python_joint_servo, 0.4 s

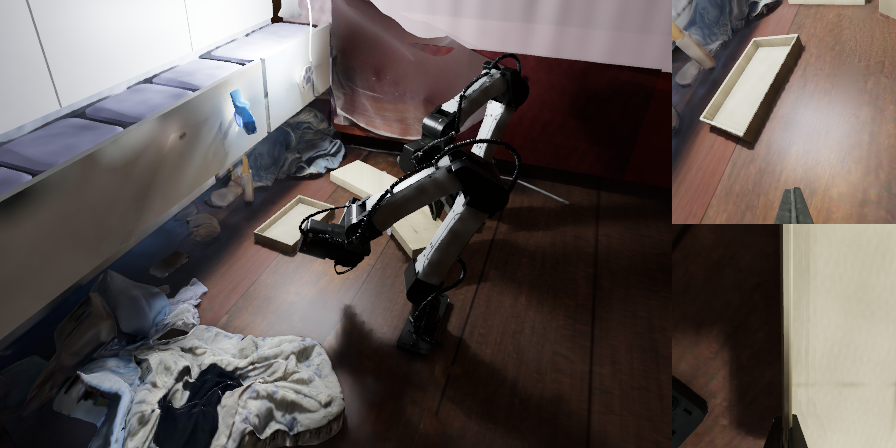R joints 59 69 46 -63 -13 -73, 64 -68 85, -17 17 -97, 73 68 -1, 3. L joints 23 67 33 -36 59 95, 246 197 122, 49 -72 -48, -86 -32 -40, 0. Camera -162 1102 851, 34 -76 -56, -91 -40 0
right.servo_j([1.029, 1.205, 0.796, -1.100, -0.230, -1.281])
right.gripper.move(0.003)
left.servo_j([0.397, 1.165, 0.568, -0.630, 1.027, 1.652])
left.gripper.move(0.000)

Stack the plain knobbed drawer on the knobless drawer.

right.servo_j([0.872, 1.347, 0.943, -1.086, -0.232, -1.269])
right.gripper.move(0.000)
